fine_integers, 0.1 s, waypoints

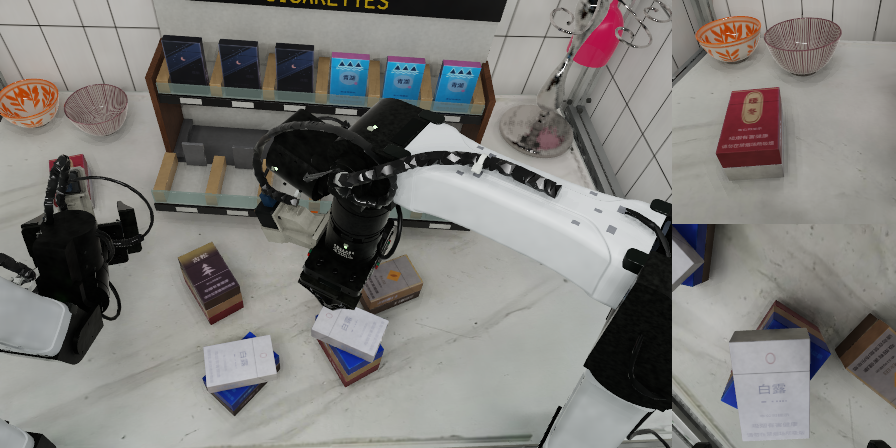R 215 -47 174, 6 7 -100, 88 -47 2, 64. L 375 312 102, 92 28 -29, 26 -96 -10, 92. Camera -120 3 742, 59 -7 -80, -5 -100 5
21456,-4734,17368,-26687,-15987,-1300,6390,37454,31170,10173,-23376,-2289,-17103,9220

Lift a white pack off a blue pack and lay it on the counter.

19982,-6157,16288,-26836,-16471,-179,6460,37454,31179,10177,-23373,-2292,-17103,9220
